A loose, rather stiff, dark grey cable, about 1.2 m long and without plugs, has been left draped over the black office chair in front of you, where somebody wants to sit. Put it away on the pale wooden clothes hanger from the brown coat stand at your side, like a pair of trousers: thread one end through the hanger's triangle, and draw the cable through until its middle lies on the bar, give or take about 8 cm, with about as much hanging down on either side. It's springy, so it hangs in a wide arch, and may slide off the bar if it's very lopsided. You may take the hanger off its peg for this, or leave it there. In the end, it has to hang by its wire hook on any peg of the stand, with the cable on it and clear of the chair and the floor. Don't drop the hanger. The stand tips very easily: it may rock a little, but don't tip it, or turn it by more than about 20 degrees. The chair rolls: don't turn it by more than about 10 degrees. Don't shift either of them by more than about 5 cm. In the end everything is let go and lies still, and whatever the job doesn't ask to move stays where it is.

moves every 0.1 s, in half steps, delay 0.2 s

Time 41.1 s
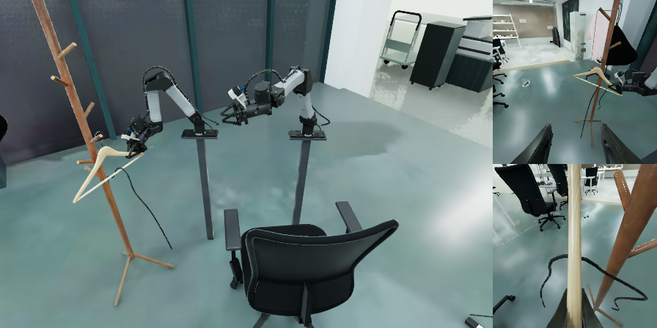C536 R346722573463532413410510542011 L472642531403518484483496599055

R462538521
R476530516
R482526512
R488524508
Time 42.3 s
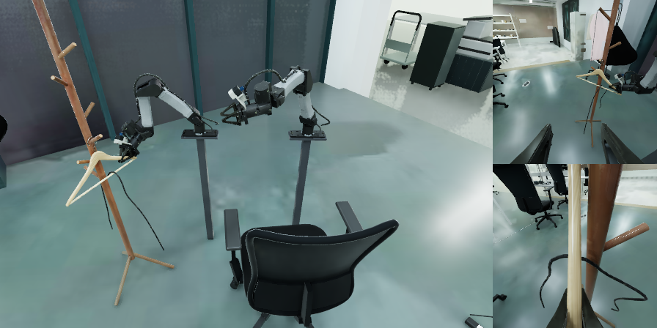C536 R333732578463532413409509541011 L472642531403518484483496599055

R500512504
R504508504
R506508502
R506506502
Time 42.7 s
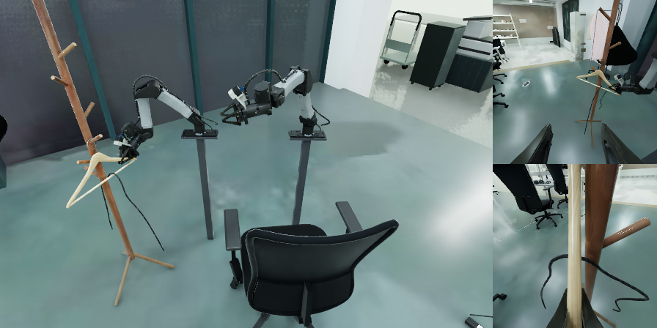C536 R332734579464532413409510541011 L472642531403518484483496599055

R506506502
R506506502
R504506500
R504504498
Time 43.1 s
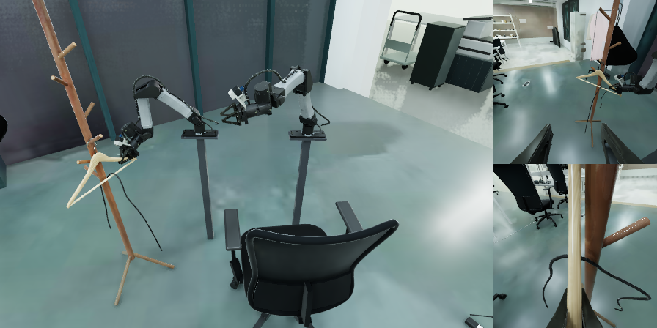C536 R332734579464532412409509541011 L472642531403518484483496599055

R504504498
R504504498
R504504500
R504504500
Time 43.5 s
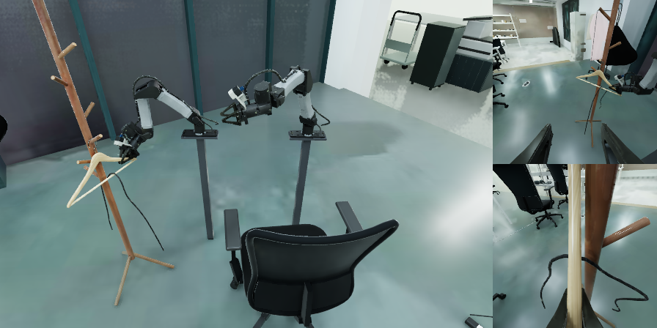C536 R332734579464532412409509541011 L472642531403518484483496599055

R504504500
R504504500
R504504500
R502504500
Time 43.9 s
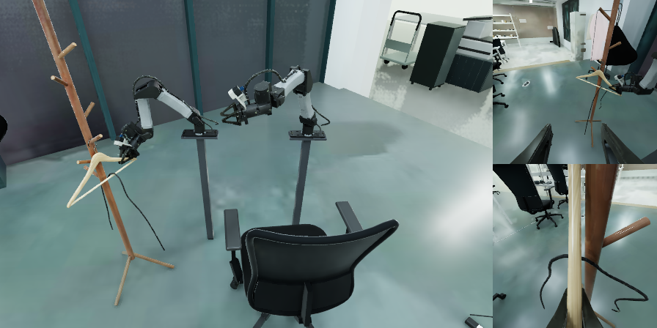C536 R332734579464532412409509541011 L472642531403518484483496599055

R504504500
R502504500
hold
hold
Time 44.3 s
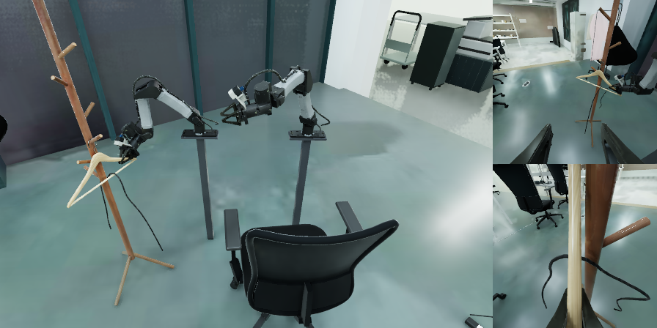C536 R332734579464532412409509541011 L472642531403518484483496599055

hold
hold
hold
hold
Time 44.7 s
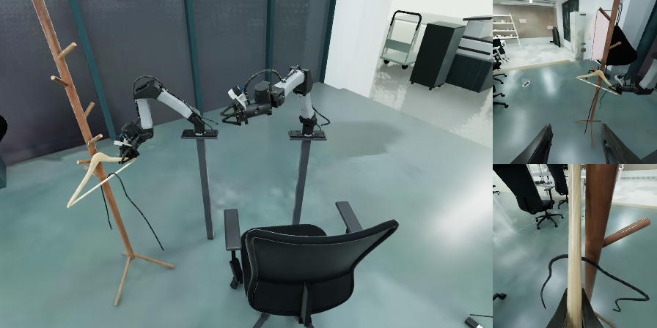C536 R332734579464532412409509540011 L472642531403518484483496599055

hold
hold
hold
hold
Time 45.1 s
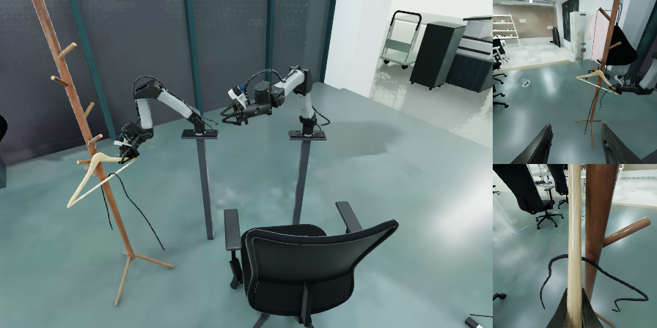C536 R332734579464532412409509540011 L472642531403518484483496599055

hold
hold
hold
hold
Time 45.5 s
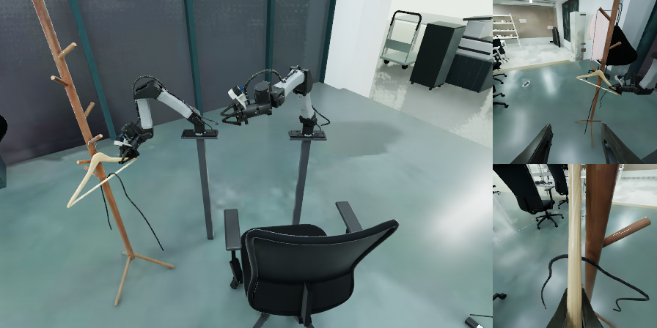C536 R332734579464532412409509540011 L472642531403518484483496599055

hold
hold
hold
hold
hold
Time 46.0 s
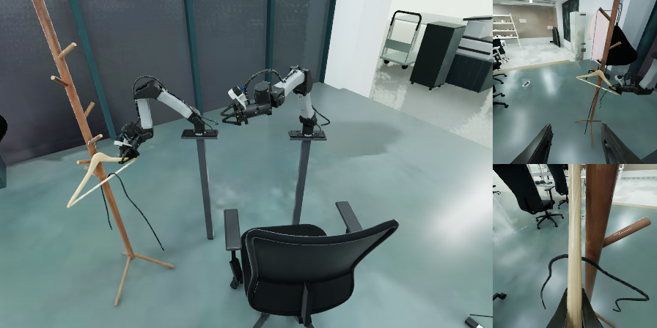C536 R332734579464532412409509540011 L472642531403518484483496599055

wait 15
R500500500502500500514
R500500500502500500512
R500500502500500500510
R494492500
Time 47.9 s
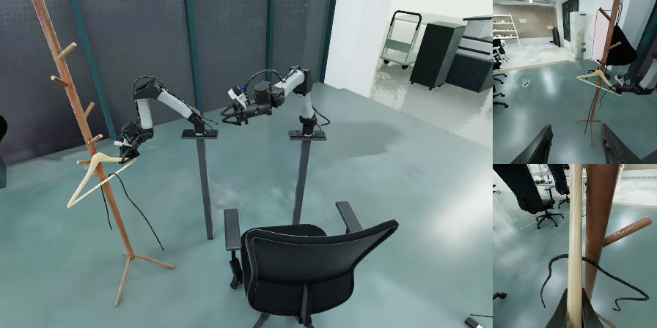C536 R333735579465533412409509540017 L472642531403518484483496599055

R492488500
R494486498
R492486498498502504519
R494488498498502504519
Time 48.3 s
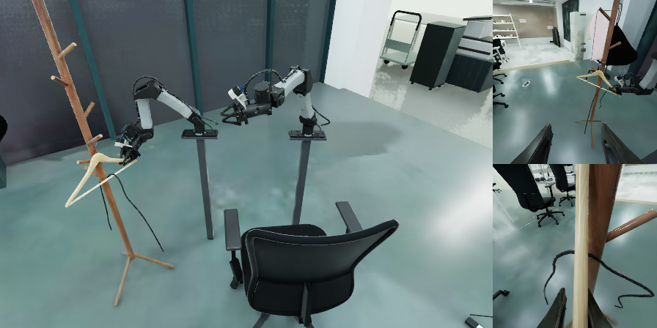C536 R333736579466534412409510540022 L472642531403518484483496599055

R496490500498502502510
R496492502
R498494500
hold
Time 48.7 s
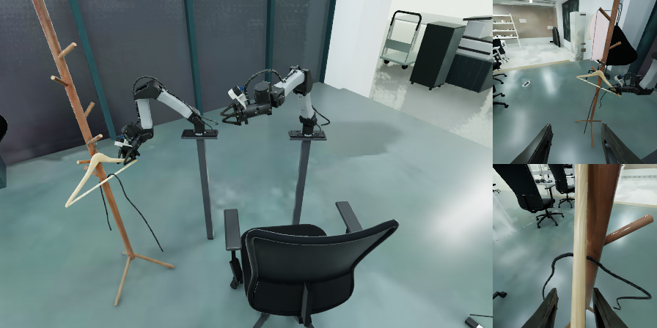C536 R333735579465532412409509540041 L472642531403518484483496599055

R510484524500500500508
R517470552500500500508
R517466548
R515452554500498506507
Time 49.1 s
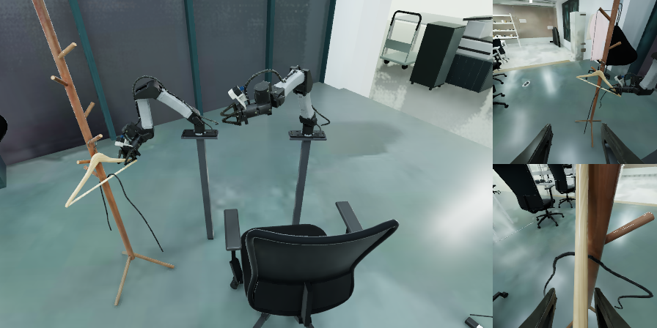C536 R334736581465533413409511541046 L472642531403518484483496599055

R523450552500494506507
R531460545500492502500
R535450559500490502510
R541446573498490502510
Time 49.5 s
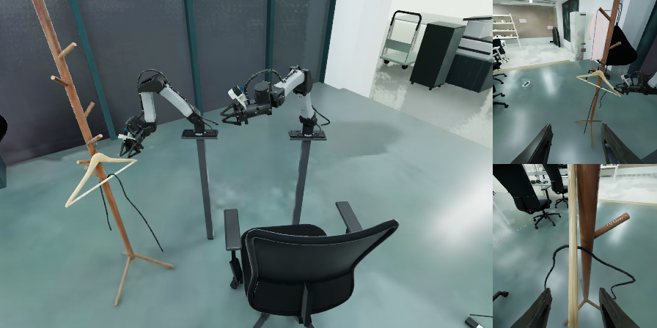C536 R336729591461533414411510544054 L472642531403518484483496599055

R553436589498490500515
R558430595498490500510
R555454557496488496506
R548478519494486494500
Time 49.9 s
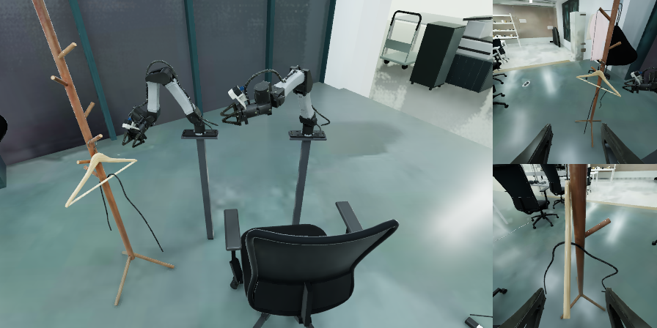C536 R338720605459533415411506546071 L472642531403518484483496599055

R534496491494486492500
R522496486494488496500
R512492488496490498500
R508488490494492500500
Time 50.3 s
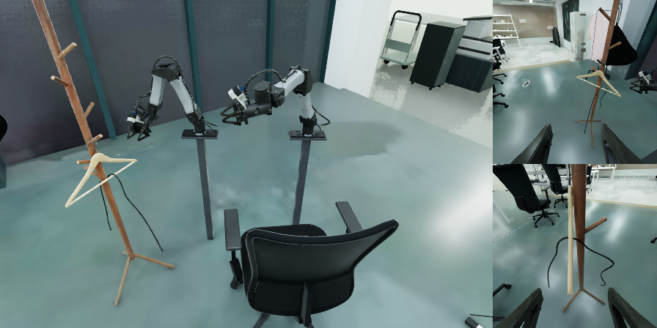C536 R343717612460534415411508545074 L472642531403518484483496599055

R506488492496494500500
R504492494
R500494496
R498494498
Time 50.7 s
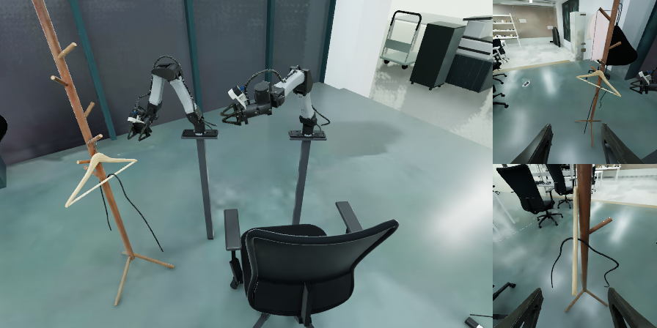C536 R344717611463533413410510542074 L472642531403518484483496599055

R496494500
R498496502
R498496502
hold
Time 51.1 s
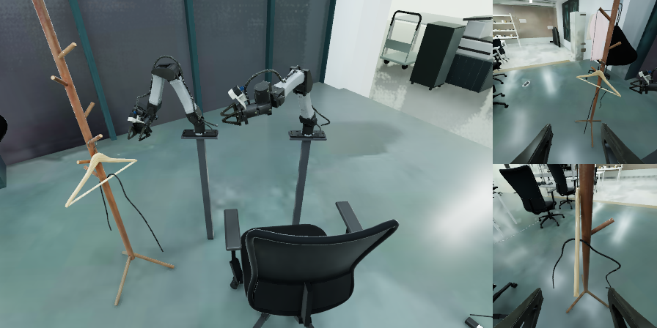C536 R344716610464532412409510541074 L472642531403518484483496599055

hold
hold
hold
hold
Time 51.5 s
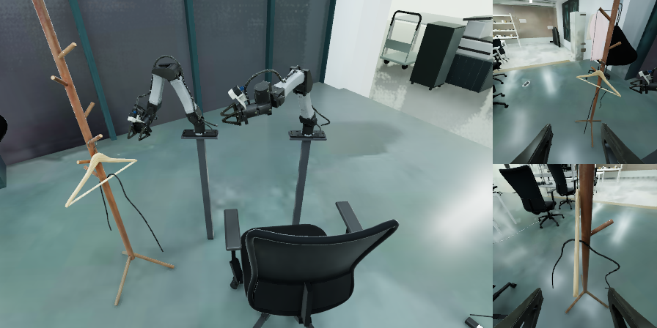C536 R344716610464532412409509541074 L472642531403518484483496599055

hold
hold
hold
hold
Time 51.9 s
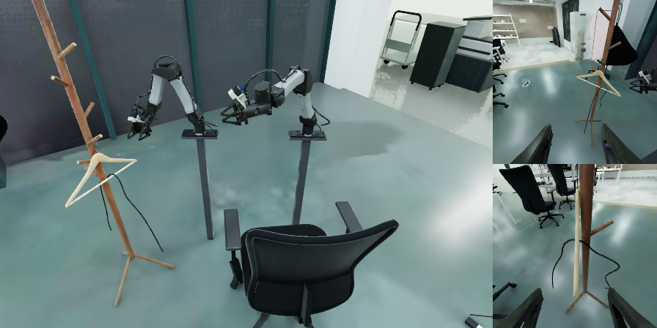C536 R344716610464532412409509541074 L472642531403518484483496599055

hold
hold
hold
hold
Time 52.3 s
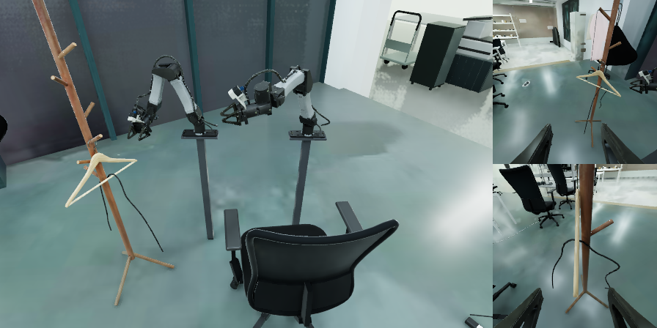C536 R344716610464532412409509541074 L472642531403518484483496599055

hold
hold
hold
hold
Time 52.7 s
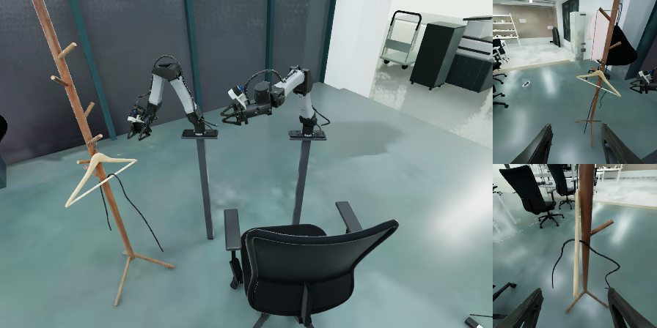C536 R344716610464532412409509541074 L472642531403518484483496599055

done
